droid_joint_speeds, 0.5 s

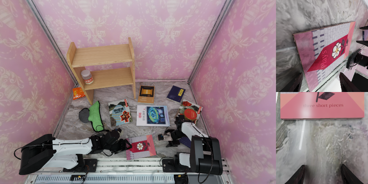R joints -5 75 30 -51 -25 -106, 145 -250 14, -8 43 -90, 99 16 -1, 58. L joints -62 74 22 3 15 -73, 97 19 36, 6 -68 -73, 7 -72 69, 66. Camera -123 -57 885, 64 0 -77, 0 -100 0

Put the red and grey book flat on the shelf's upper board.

[0.02, -0.02, -0.04, 0.03, 0.03, 0.02, 0.36, 0.04, -0.01, -0.05, 0.05, 0.07, 0.06, 0.40]
